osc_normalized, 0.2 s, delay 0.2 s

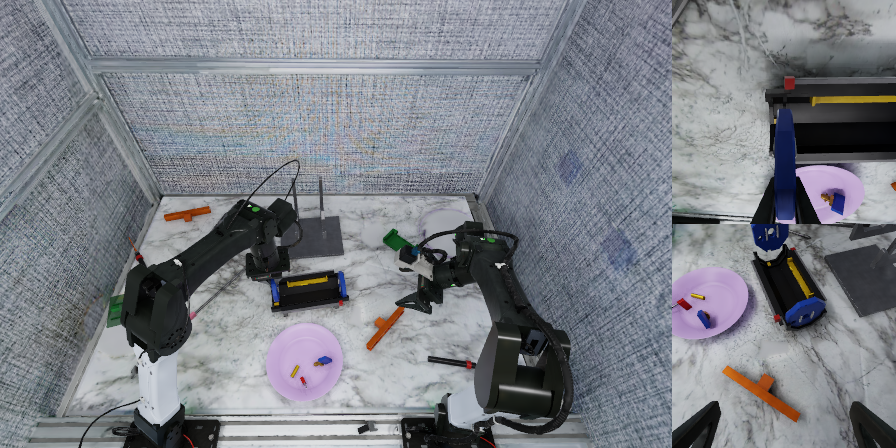R 288 -220 172, 17 73 -66, 97 -23 0, 95. L 329 102 127, 1 -2 -100, 16 -99 2, 12. Camera -126 -51 887, 65 -1 -76, -1 -100 1

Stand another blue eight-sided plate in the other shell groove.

[0.006, -0.001, 0.000, 0.000, 0.000, 0.000, -1.00, -0.001, -0.004, -0.003, 0.000, 0.000, 0.000, 1.00]
